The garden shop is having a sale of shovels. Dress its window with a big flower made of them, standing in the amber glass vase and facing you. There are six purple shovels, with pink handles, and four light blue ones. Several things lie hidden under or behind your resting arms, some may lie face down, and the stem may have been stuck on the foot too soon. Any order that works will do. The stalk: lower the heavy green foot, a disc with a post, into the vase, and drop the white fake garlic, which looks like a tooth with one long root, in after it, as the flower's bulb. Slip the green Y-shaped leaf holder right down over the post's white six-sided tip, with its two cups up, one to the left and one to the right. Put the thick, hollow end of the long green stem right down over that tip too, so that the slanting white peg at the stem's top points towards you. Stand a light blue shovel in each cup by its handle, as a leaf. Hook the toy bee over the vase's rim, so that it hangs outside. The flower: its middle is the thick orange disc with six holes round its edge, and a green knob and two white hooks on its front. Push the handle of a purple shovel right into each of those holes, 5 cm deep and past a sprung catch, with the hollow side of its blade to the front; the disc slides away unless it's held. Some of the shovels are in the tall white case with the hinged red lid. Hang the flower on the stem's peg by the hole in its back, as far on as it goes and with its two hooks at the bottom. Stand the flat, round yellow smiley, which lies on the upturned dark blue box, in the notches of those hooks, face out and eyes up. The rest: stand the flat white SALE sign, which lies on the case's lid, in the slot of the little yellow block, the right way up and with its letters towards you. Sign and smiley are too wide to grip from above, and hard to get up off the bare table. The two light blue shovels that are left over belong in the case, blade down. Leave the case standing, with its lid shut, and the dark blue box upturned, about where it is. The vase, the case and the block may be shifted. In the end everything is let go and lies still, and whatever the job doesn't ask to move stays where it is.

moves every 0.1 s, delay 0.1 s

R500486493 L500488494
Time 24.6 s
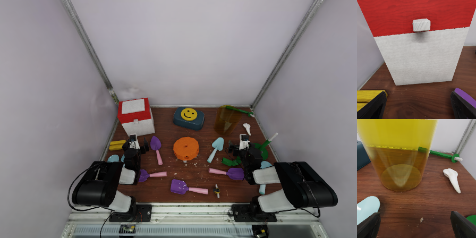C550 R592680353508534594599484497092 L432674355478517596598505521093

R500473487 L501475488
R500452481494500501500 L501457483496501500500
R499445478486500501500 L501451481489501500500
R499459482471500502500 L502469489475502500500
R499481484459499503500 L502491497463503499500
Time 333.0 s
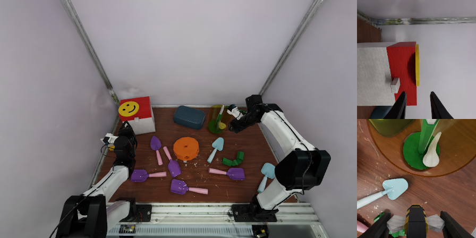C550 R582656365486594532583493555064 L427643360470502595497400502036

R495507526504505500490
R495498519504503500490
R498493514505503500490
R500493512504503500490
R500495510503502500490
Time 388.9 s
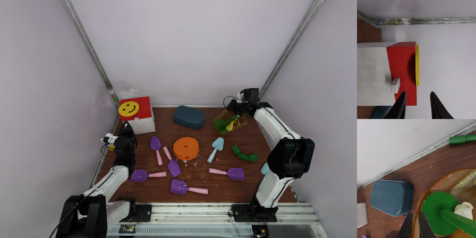C550 R578647397477572566588544484006 L427643360470502595497400502036

R472481514513494488494
R469486516512496485494
R468490518511497483494
R470493521510498482494
R474494525510499482494
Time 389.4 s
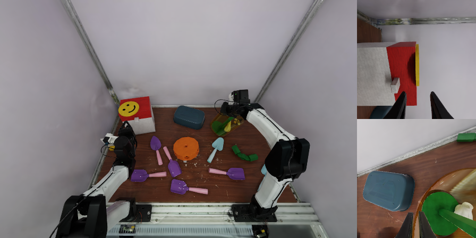C550 R568649394483575564595531489006 L427643360470502595497400502036

R476496526510500482494
R478496526511500483494
R479496525511500483494
R481498525510500484494
R483499526510500485494
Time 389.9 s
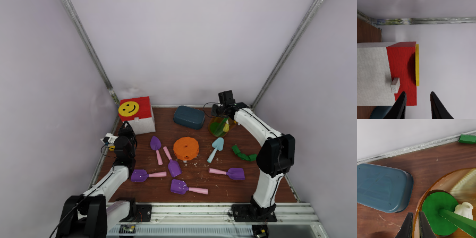C550 R558654395497578562599512490006 L427643360470502595497400502036

R486497525510500487494
R488497524510499489494
R490497524510499490494
R491497524510499490494
R491498523509499491494
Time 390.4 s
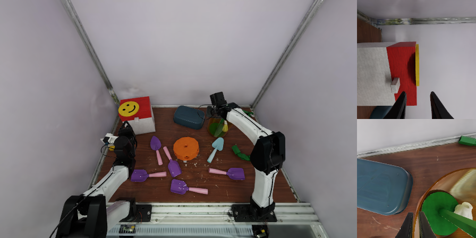C550 R553658395505579561599502490006 L427643360470502595497400502036

R492499522509499491494
R493500522508499492494
R494501521508498492494
R495500521508498493494
R496499521508498494494
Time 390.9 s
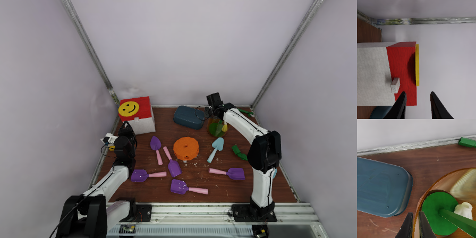C550 R551659396508578561599497490006 L427643360470502595497400502036

R496498521508499495494
R496498521508499495494
R496498521508499495494
R497498520508498495494
R497497519508499495494
R499495515507499497494
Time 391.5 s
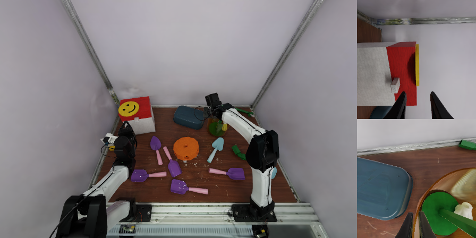C550 R551660398510577563599494491006 L427643360470502595497400502036

R500494512506500499494
R500493510506501500494
R499493509505501500494
R500494508505501500494
R501494506504501500494
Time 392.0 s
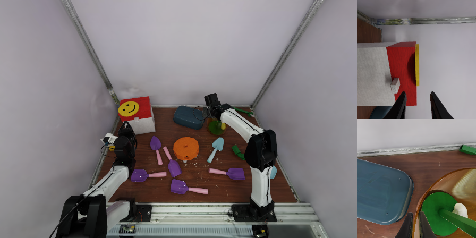C550 R550661399510576564599492493006 L427643360470502595497400502036

R501495505503501500494
R501496503
R502496501
R502497500
R501497499
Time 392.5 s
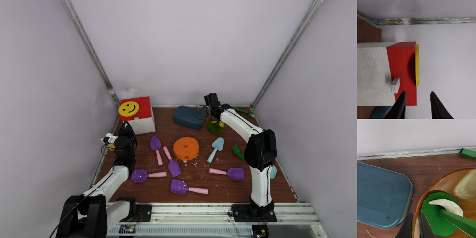C550 R549660401510574566599492493006 L427643360470502595497400502036

R501497499
R502499499
R503502499
R504504499
R504506498
R504509497
R505511496
R504512495
R504512493
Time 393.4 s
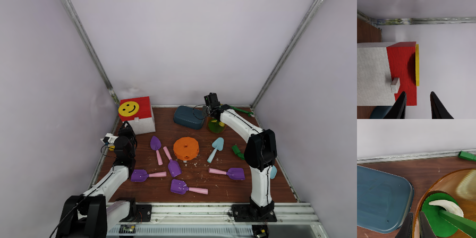C550 R550660402511572569599492492006 L427643360470502595497400502036

R504512493497499501494
R504512493497499501494
R503512493496499501494
R503513493496499501494
R503513493496499500494
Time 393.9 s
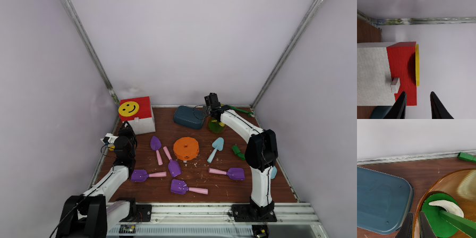C550 R550659402511571570599493492006 L427643360470502595497400502036

R503513494496499500494
R502513495495499500494
R502513495495499500494
R502513495495499500494
R502510495495499500494
R502506495495499500494
R502506495495499500521
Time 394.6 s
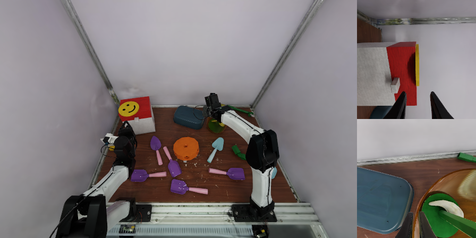C550 R550659402511570570599493492006 L427643360470502595497400502036

R502506495495499500521
R501508494494499500516
R499513487491499499500
R496514485490498498500
R497515485490498498500
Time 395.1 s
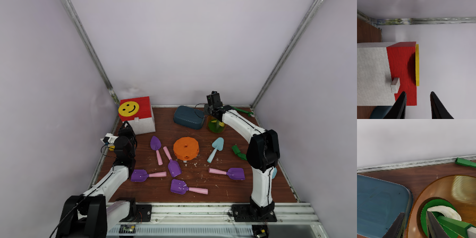C550 R552657404511567573599495490026 L427643360470502595497400502036

R498510480490499498500
R497504476491499499500
R496495471492499499500
R496484468495499500500
R498478467496500500500
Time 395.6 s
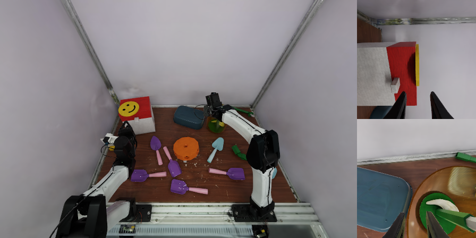C550 R551657400511571569599493491026 L427643360470502595497400502036

R500480467496500500500
R502495473495501499500
R504508479493501498500
R505516484492502497500
R505517486493502497500
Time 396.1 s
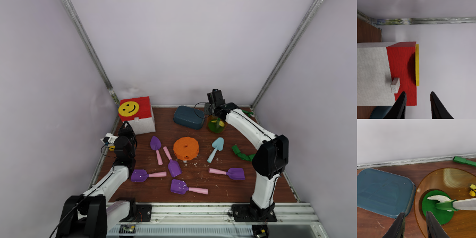C550 R549647395508569572600496493026 L427643360470502595497400502036

R504515487493501497500
R504515488494501497500
R503512490495501498500
R502507493497501498500
R502500496
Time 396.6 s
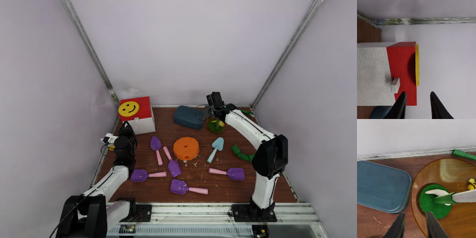C550 R550650392510573568599493492026 L427643360470502595497400502036

R501497499
R501497500
R501497500
R500497500
R500498501
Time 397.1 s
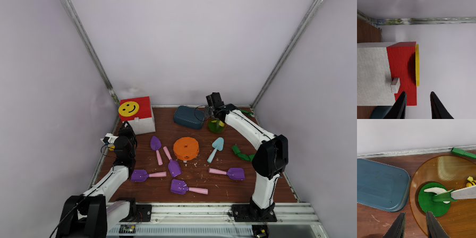C550 R551651391511573567599492492026 L427643360470502595497400502036

hold
hold
hold
R507492493500500501540
R515485485500501501540
R534478473497501500540
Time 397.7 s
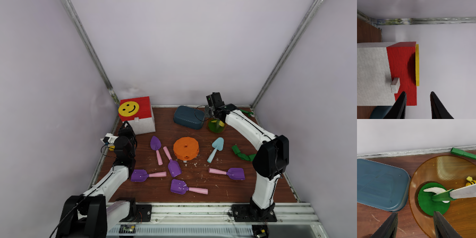C550 R551650390511573567599492492056 L427643360470502595497400502036

R549475466495500499524
R566486468490499497514
R572500471485497495500
R571518476479493495500
R568530479476490495500
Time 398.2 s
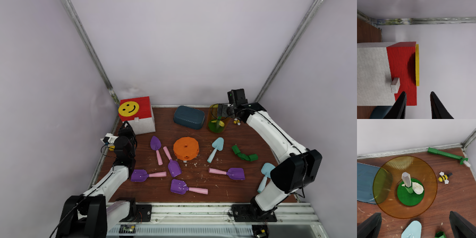C550 R575639381516576564599490486089 L427643360470502595497400502036

R565537483475486498500
R562537488477484501500
R554545504482482505500
R545553517487480508500
R530562532494478509500
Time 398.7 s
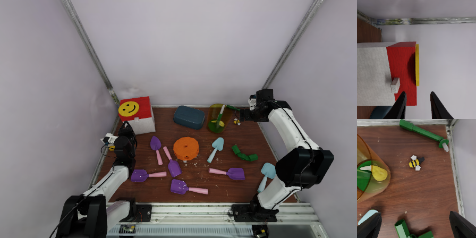C550 R607650377515588544599486495089 L427643360470502595497400502036

R520563544501477509500
R509560554509478508500
R503559559513479507500
R497552553514482505500
R494547545513484504500
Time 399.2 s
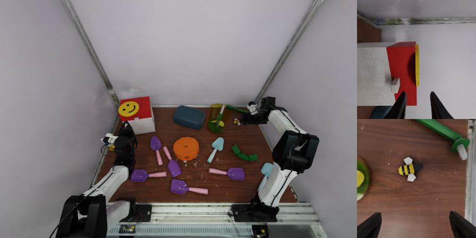C550 R617673390500589545599493513089 L427643360470502595497400502036

R492532529509488504500
R493518519506492503500
R494511511504494503500
R495511506502495503500
R495513503500496503500
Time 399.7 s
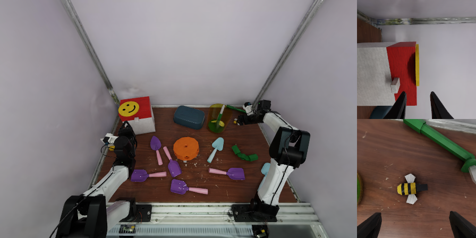C550 R617680398495584554597492521089 L427643360470502595497400502036

R494515501499496504500
R495515500498497503500
R497514499498498502500
R499509499
R500502500
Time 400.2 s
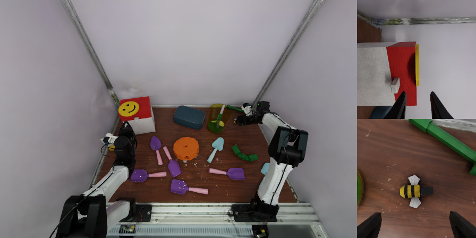C550 R615683398491584553597495524089 L427643360470502595497400502036

R501498501
R502498501
R502498500
R501498501
R501498501
R501498500
hold
R501498500
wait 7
R499506508500498500500
R498514515500497500500
R497520519500496500500
R495524518500496500500
R494521515500496501500
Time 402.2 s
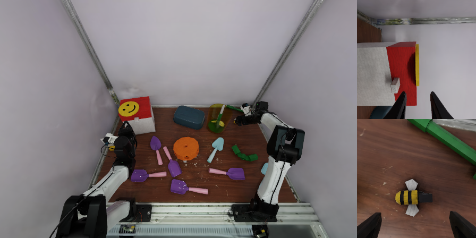C550 R616687402491584553597495525089 L427643360470502595497400502036

R494513515501496500500
R494507514502497500500
R493505512502497500500
R492507511502497501500
R491509511501497501500
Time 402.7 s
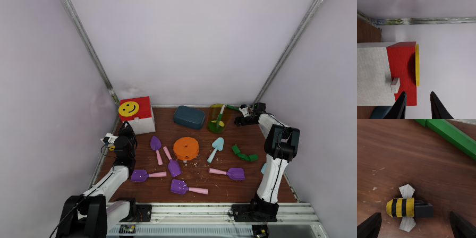C550 R616692405490585553596494526089 L427643360470502595497400502036

R491511510501497501500
R491510510
R491507508
R492504507
R492502506
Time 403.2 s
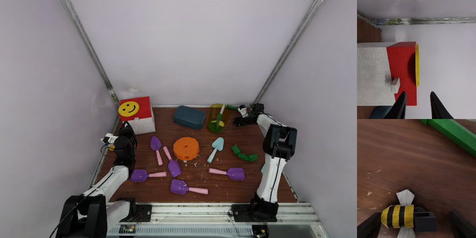C550 R616695406490584553596494527089 L427643360470502595497400502036

R492502506
R492502506
R493502505
R495502502
R498501500
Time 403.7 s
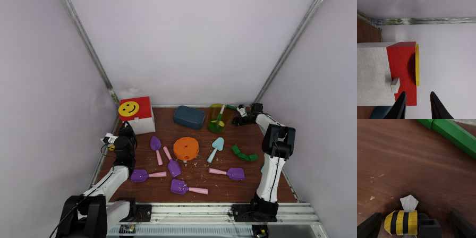C550 R614695408489584553596495528089 L427643360470502595497400502036

hold
R501500500500500500460
R501500500500500500460
R501500500500500500460
R501501500499500500460
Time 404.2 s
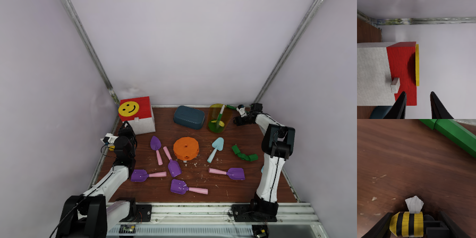C550 R614695408488584553596495529059 L427643360470502595497400502036

R501500500499501500460
R501501499499501500460
R500501497
R500501497
R500501497
R501501497
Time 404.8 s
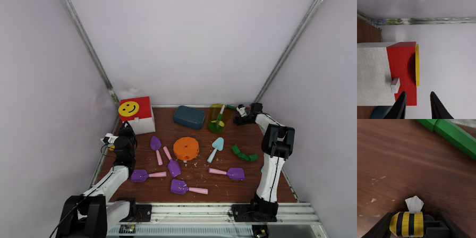C550 R614695408488584553595495529059 L427643360470502595497400502036

R501501498
hold
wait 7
R500487497 L507499500498503505540
R499474495 L513499500497505510540
R496468483499501501490 L524499499495510520529
